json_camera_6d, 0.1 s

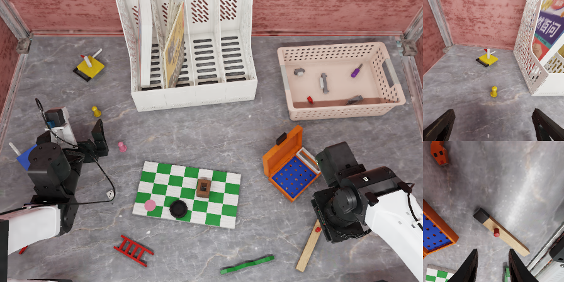R 247 176 770, 0 42 91, 27 88 -40, 37. L -311 -34 835, -5 -73 68, 100 -10 -2, 94. Camera 847, -1 -42 -91
{"right": {"position": [0.247, 0.176, 0.770], "rotation": [0.963, -0.245, 0.115, 0.271, 0.876, -0.399], "gripper": 0.037}, "left": {"position": [-0.311, -0.034, 0.835], "rotation": [-0.081, -0.680, -0.729, 0.995, -0.095, -0.021], "gripper": 0.094}}

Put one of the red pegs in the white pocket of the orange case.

{"right": {"position": [0.248, 0.179, 0.769], "rotation": [0.963, -0.245, 0.115, 0.271, 0.871, -0.411], "gripper": 0.038}, "left": {"position": [-0.311, -0.034, 0.835], "rotation": [-0.081, -0.680, -0.729, 0.995, -0.095, -0.021], "gripper": 0.094}}
